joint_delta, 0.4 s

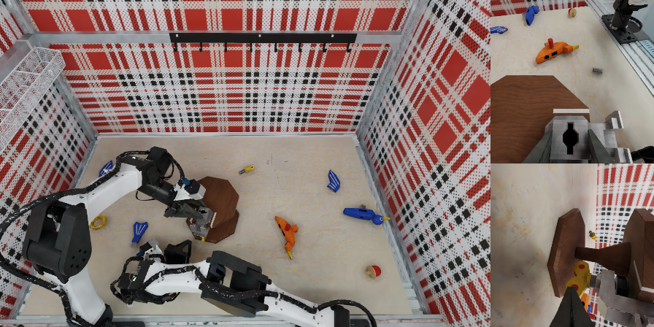R joints 79 148 116 -73 68 19, 241 106 49, 89 -27 -36, 32 -17 93, 0. L joints -19 105 80 -58 56 81, 291 58 155, -21 -81 -54, -97 24 2, 30. Camera -124 -61 876, 64 -1 -77, -1 -100 1

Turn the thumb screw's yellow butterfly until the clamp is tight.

R497506506430515530500 L500500500500500500470
